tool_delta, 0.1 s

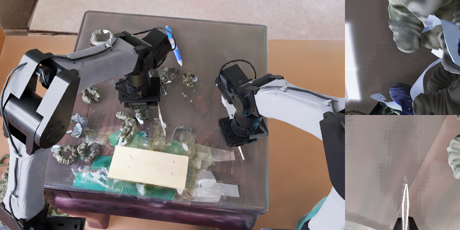R 165 830 333, 1 100 2, 97 -2 26, 7. L -81 830 431, 1 100 -1, 100 -1 5, 38. Camera 843, 0 90 44, 100 0 0

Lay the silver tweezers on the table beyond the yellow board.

R498494505502497500496 L500493506502499499495
